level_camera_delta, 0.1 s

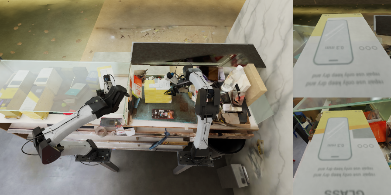R 120 790 584, -87 50 0, 4 9 100, 78. L -215 655 488, -29 39 88, 96 8 28, 80. Camera 940, 0 84 55, 100 1 0

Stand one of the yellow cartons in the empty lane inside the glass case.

R493454504508499509460 L493469500509497495459
